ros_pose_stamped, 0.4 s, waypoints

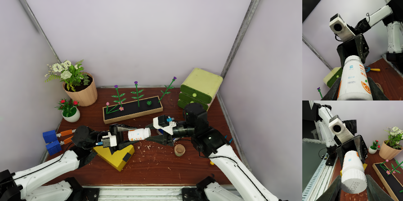R 166 -50 342, 1 98 -22, 99 2 14, 40. L 166 6 327, 2 -98 19, -80 -13 -58, 42. Camera -113 -69 877, 64 2 -77, 0 -100 -2
right_pose: {position: {x: 0.1662, y: -0.0501, z: 0.3422}, orientation: {x: -0.514, y: -0.588, z: -0.476, w: 0.405}}
right_gripper: {position: 0.0403}
left_pose: {position: {x: 0.1660, y: 0.0056, z: 0.3271}, orientation: {x: 0.292, y: -0.567, z: 0.691, w: 0.340}}
left_gripper: {position: 0.0423}

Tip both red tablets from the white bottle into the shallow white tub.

right_pose: {position: {x: 0.1657, y: -0.0525, z: 0.3428}, orientation: {x: -0.267, y: -0.732, z: -0.591, w: 0.207}}
right_gripper: {position: 0.0289}
left_pose: {position: {x: 0.1634, y: 0.0086, z: 0.3270}, orientation: {x: 0.466, y: -0.431, z: 0.523, w: 0.570}}
left_gripper: {position: 0.0317}
